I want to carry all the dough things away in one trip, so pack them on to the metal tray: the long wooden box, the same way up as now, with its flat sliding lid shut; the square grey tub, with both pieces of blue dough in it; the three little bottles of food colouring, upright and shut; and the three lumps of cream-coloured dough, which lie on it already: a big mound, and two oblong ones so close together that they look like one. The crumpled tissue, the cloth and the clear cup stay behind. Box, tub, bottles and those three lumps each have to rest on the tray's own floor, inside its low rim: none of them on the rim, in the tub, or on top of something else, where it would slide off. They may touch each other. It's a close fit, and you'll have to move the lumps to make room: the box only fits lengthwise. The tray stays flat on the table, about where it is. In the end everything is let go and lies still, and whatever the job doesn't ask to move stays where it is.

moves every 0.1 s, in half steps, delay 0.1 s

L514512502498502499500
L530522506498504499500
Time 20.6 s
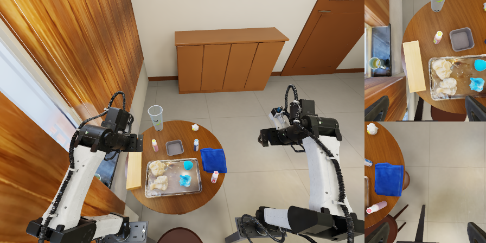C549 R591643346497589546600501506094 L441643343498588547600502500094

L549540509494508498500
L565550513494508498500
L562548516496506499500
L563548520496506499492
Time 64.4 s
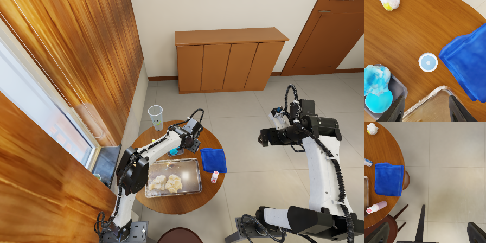C549 R591643346497589546600501506094 L510693372522591536583502445055

L527492524506502491500
L526492521506502491500
L526492521506502491500
L520494518506502493500
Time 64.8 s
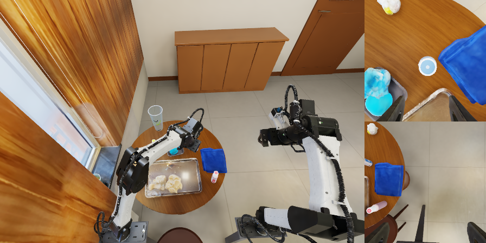C549 R591643346497589546600501506094 L511692374523590538583502445055

L515496512503502495500
L511498507
L506498502
hold
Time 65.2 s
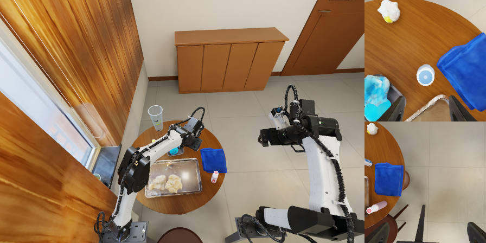C549 R591643346497589546600501506094 L513692375526588539583501444055

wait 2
L503514505
L505526512
L508540519
L509548521
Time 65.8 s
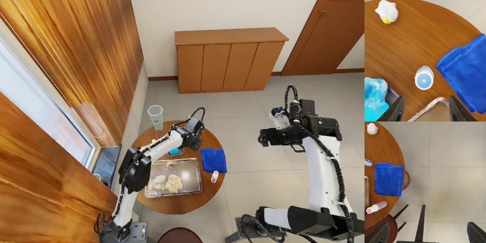C549 R591643346497589546600501506094 L514695376526589539583501444055

L513546522
L515542522
L517538523
L516538525
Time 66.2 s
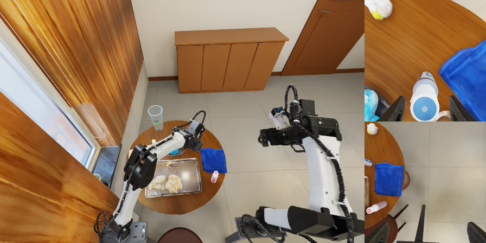C549 R591643346497589546600501506094 L515703379525589538583501444055

L512524518
L505512512
L501500504
L501496504
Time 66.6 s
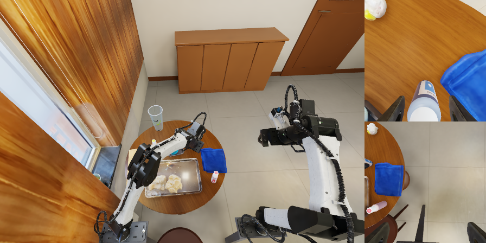C549 R591643346497589546600501506094 L517707381526589538583501444055

hold
hold
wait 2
L500498500500498500495
L500498500500498500495
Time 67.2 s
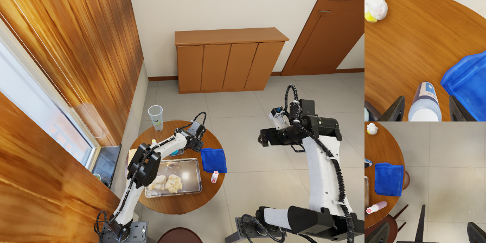C549 R591643346497589546600501506094 L517707381526589539583500444052

L500498500500498500490
L500498500500498500490
L500500500500498500490
L498500499500498500490
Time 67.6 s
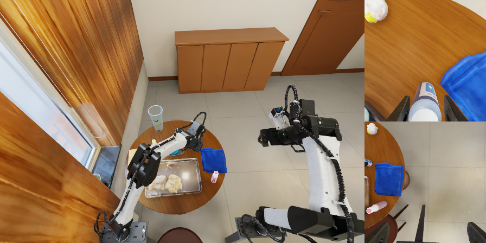C549 R591643346497589546600501506094 L517707381526588539583500444039

L498500499500500500490
L499500498500500500490
L499500498500500500490
L498500499500500500490
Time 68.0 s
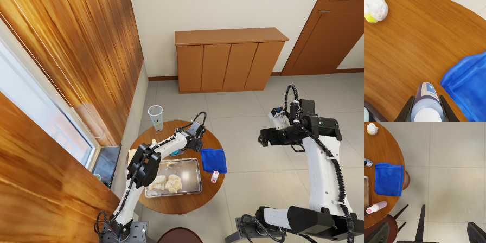C549 R591643346497589546600501506094 L517707381526588539583500444027

L499500498500500500490
L499500498500500500490
L501500498500500500490
L501500498500500500495
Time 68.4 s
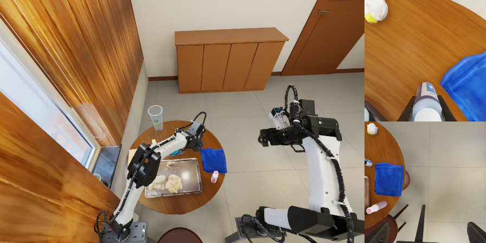C549 R591643346497589546600501506094 L517707381526588539583500444024

L501500498500500500495
L499484498500500500495
L499468498500500500505
L495434497
L491400494
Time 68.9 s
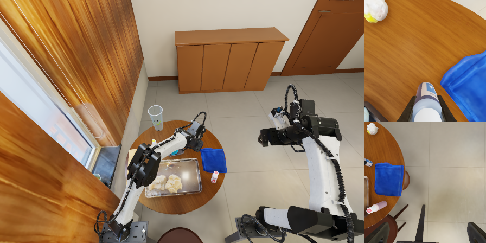C549 R591643346497589546600501506094 L517706381526589538583501444024

L469380486
L443376473500502500500
L417398460
L404426455498506501500
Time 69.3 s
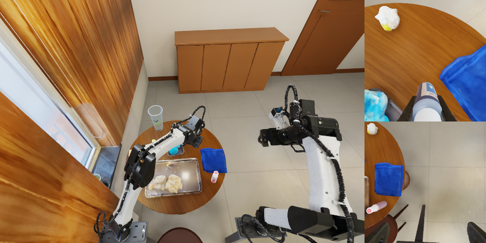C549 R591643346497589546600501506094 L512691381527587541583500445024

L414462451495508505500
L419486452495510505500
L424494451497512503500
L431490455500512500500
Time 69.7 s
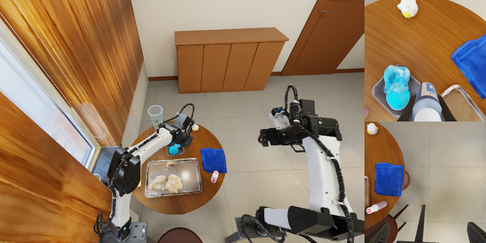C549 R591643346497589546600501506094 L497690374524590536583500444025

L434482466505512497500
L437478473510512494500
L435486471510512494500
L433492470509512496500
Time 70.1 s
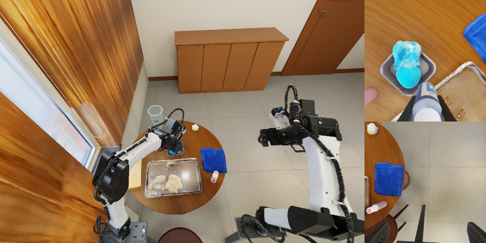C549 R591643346497589546600501506094 L484691368524590535582500443025

L435494471509512496500
L437496471509514496500
L435498471507514496500
L433500470507514496500
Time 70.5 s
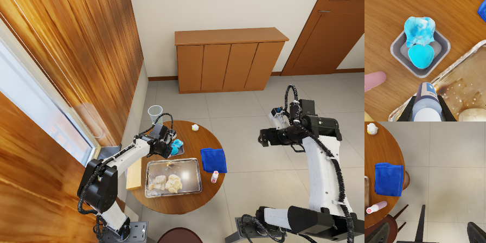C549 R591643346497589546600501506094 L472694363525590535581500442025

L435502471507514496500
L440506470507514496500
L449506472507516496500
L459504475507516496500
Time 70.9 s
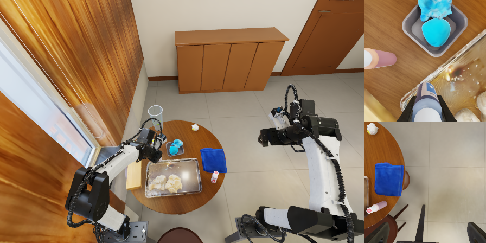C549 R591643346497589546600501506094 L459698358525590535581500441025

L470500480507514496500
L481496485507514496500
L488496489507512496500
L492498490507512496500
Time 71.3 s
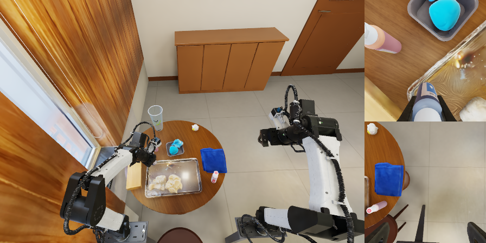C549 R591643346497589546600501506094 L453700356527590535579500439025

L493500488505510497500
L494498490505508497500
L494496490505508497500
L494498490505508495500
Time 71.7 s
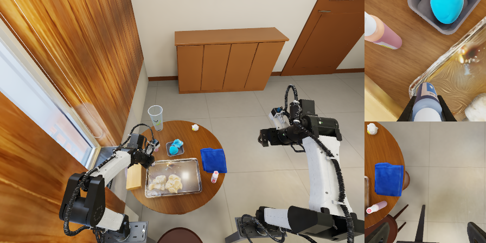C549 R591643346497589546600501506094 L451702355527590534578501438025

L494498490505508495500
L498494491505508495500
L503490495505506497500
L507488496505506497500
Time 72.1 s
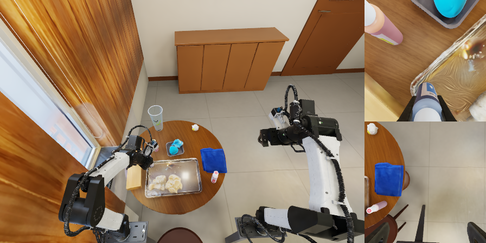C549 R591643346497589546600501506094 L450704354527590535578501437025

L507488496505506497500
L506488493505506497500
L506488493503506497500
L506490493503506497500
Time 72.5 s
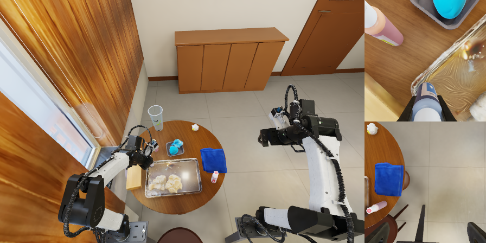C549 R591643346497589546600501506094 L450703354528589536577501436025

L505494495
L503500497
L501502496
L499502496
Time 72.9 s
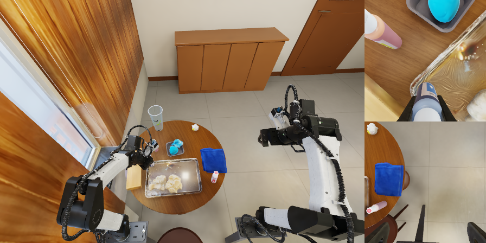C549 R591643346497589546600501506094 L451702354530588536576501435025

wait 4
L499506498
L500510494
L501516496
L502516501
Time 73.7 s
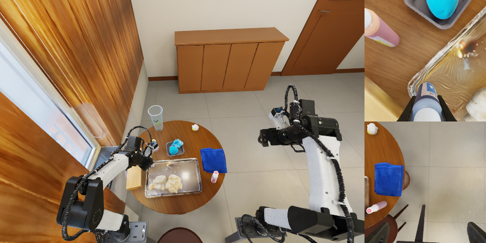C549 R591643346497589546600501506094 L450704352530589534576500435025

L502508509
L501504511
L501502511
L502502509
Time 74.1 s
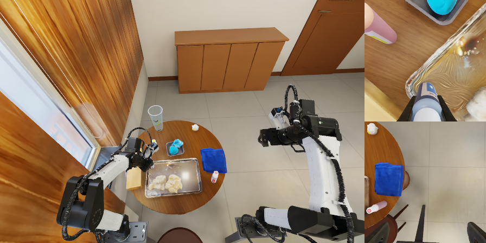C549 R591643346497589546600501506094 L450704352530589535576500435025

L502502509
L502504509
L502504507
L501504504
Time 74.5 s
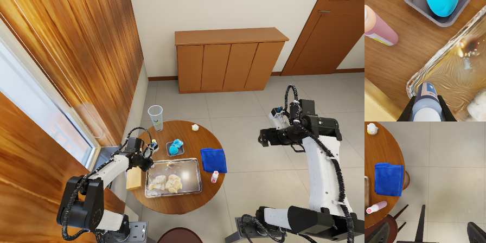C549 R591643346497589546600501506094 L451704353530588536576501435025

L501506502500500500527
L500506500499500502527
L501506498498500501517
L499508496
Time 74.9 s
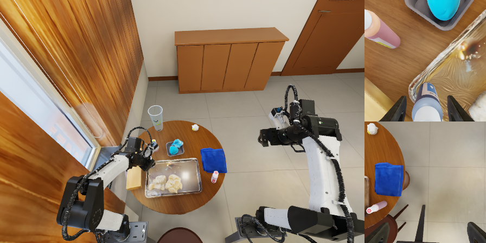C549 R591643346497589546600501506094 L451704354530588537576502435051

L499508496
L499506496
L496496493
L492486492
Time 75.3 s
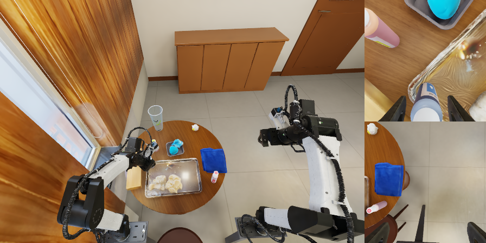C549 R591643346497589546600501506094 L451704354530588537576501435051

L491474487
L490464483
L485442479
L478420480
L475398477
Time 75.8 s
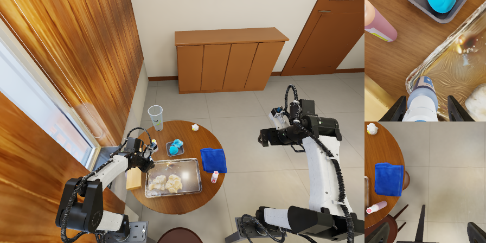C549 R591643346497589546600501506094 L449701351529589535576500436051

L475388471
L482400473502502501500
L490414477498500499500
L500440508496488499500
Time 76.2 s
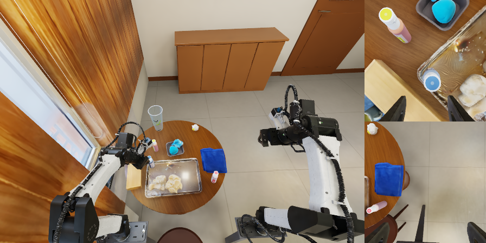C549 R591643346497589546600501506094 L446687350528588538577503437051

L506454541497474497500
L505468543497474497500
L506486555496468499500
L507490568498464501500
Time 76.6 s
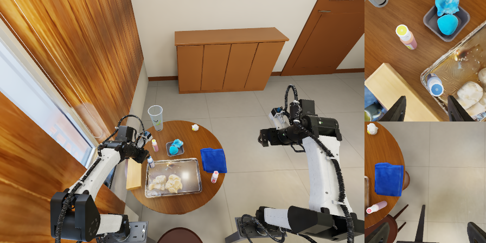C549 R591643346497589546600501506094 L447684356527588539583499444051

L508486572501464502500
L507486578506466502500
L504486571508468502500
L505486569510470503500
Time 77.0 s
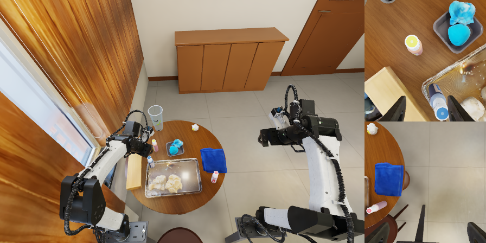C549 R591643346497589546600501506094 L449686364521590538590497456051

L504484563510474503500
L503480550510480503500
L501482544512484501500
L501486535512488503500
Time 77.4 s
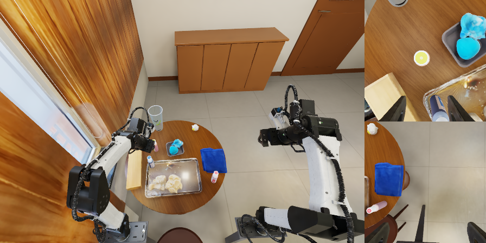C549 R591643346497589546600501506094 L449688370518590540593497464051

L502492532510492503500
L503496530508494502500
L503498530508494502500
L503498530508494502500
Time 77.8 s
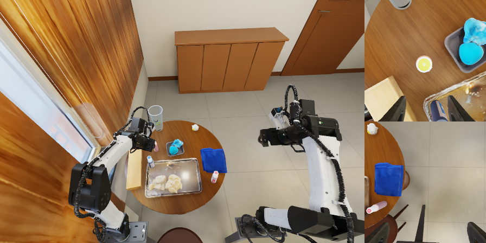C549 R591643346497589546600501506094 L450690372517590540594497466051

L503494528510494503500
L502490523509496504500
L501486519507496504500
L500488515507496504500
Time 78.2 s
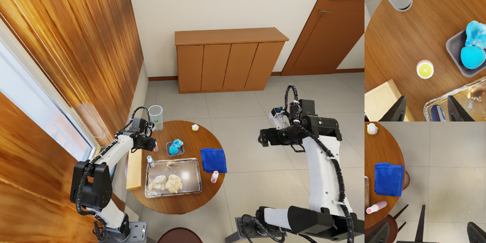C549 R591643346497589546600501506094 L450690373517589542594498466051

L500488515505496503500
L500488515505496503500
L500488515505496503500
L501486513506498502500
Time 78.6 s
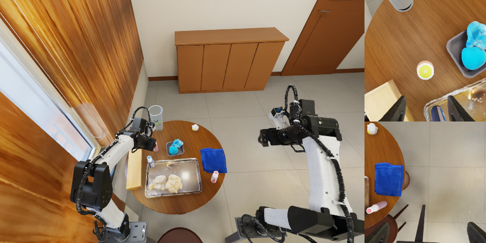C549 R591643346497589546600501506094 L450691374516589542594499467051

L499488510
L498492506
L499494502
L499496502
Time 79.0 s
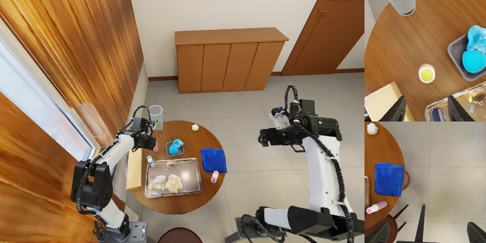C549 R591643346497589546600501506094 L450689375515589544595500468051

hold
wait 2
L502512507
L505524512
L508540519
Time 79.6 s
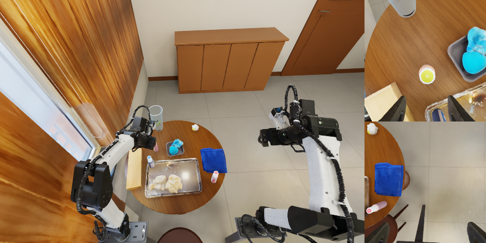C549 R591643346497589546600501506094 L450689376515588545595500468051

L510554519
L510560519
L510562517
L511564515
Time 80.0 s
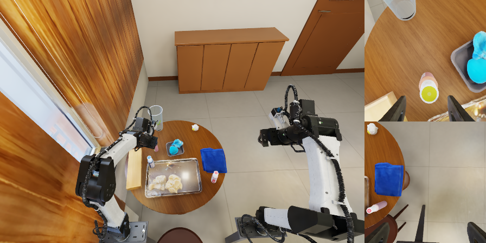C549 R591643346497589546600501506094 L451695381515588546595500468051

L509566513
L507552504
L503538495
L501526488
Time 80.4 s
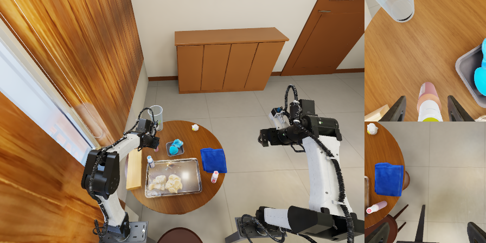C549 R591643346497589546600501506094 L453701384516587546595500468051

L500524485
L500526484493500502500
L500524484493500502500
L499518487
